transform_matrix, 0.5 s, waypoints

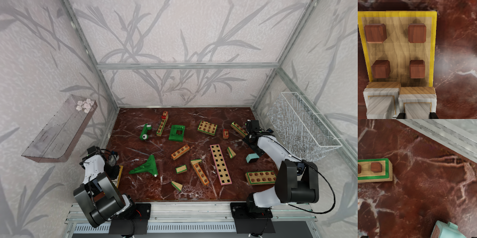R 316 -402 110, 28 -49 -83, -86 -50 1, 84. L 160 423 55, 3 -1 -100, -1 -100 1, 19. Camera -116 56 886, 64 0 -77, -1 -100 -1
right matrix: 0.422 -0.863 0.276 0.316 -0.709 -0.505 -0.493 -0.402 0.565 0.012 -0.825 0.110; gripper: 0.084
left matrix: 1.000 -0.008 0.030 0.160 -0.008 -1.000 -0.005 0.423 0.030 0.005 -1.000 0.055; gripper: 0.019

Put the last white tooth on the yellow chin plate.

right matrix: 0.421 -0.863 0.278 0.316 -0.709 -0.505 -0.492 -0.402 0.565 0.010 -0.825 0.110; gripper: 0.083
left matrix: 1.000 -0.003 0.013 0.160 -0.003 -1.000 -0.011 0.420 0.013 0.011 -1.000 0.044; gripper: 0.000
